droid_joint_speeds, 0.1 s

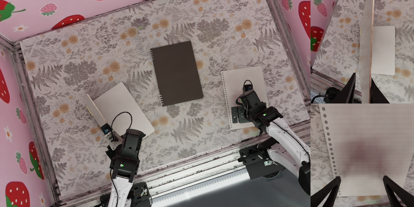R joints 13 63 29 -45 5 22, 179 -282 27, 19 -4 -98, -18 -98 0, 95. L joints -30 63 53 -64 -26 -45, 220 260 154, 44 24 -87, 32 -94 -10, 26. Camera 178 118 1422, 11 -4 -99, -31 -95 0

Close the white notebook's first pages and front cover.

[0.03, -0.33, 0.20, -0.53, 0.00, 0.03, 0.00, -0.11, -0.27, -0.24, 0.28, -0.12, 0.10, 0.66]
